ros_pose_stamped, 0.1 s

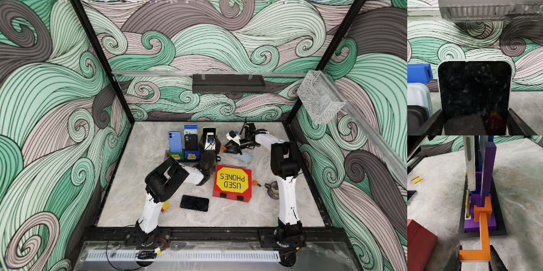R 442 -73 84, -8 92 -39, 99 1 -17, 29. L 443 27 195, 100 1 8, 2 -100 -1, 71. Camera -120 60 894, 64 0 -77, 0 -100 1
right_pose: {position: {x: 0.4420, y: -0.0728, z: 0.0842}, orientation: {x: -0.617, y: -0.560, z: -0.335, w: 0.439}}
right_gripper: {position: 0.0290}
left_pose: {position: {x: 0.4432, y: 0.0267, z: 0.1953}, orientation: {x: -0.680, y: 0.000, z: -0.733, w: 0.010}}
left_gripper: {position: 0.0709}

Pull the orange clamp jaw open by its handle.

right_gripper: {position: 0.0225}
left_pose: {position: {x: 0.4524, y: 0.0249, z: 0.1842}, orientation: {x: -0.690, y: -0.006, z: -0.724, w: 0.005}}
left_gripper: {position: 0.0294}
